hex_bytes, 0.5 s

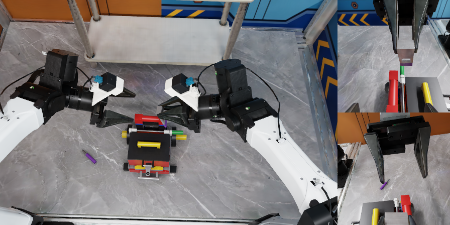R 0 649 316, -94 35 7, 10 9 99, 22. L -83 667 335, 94 35 -1, -2 2 -100, 66. Camera 890, 2 90 43, 100 -2 0

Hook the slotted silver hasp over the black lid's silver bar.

7E086D8AD8378CC7C7E5C7FA7FB8048008008004F6
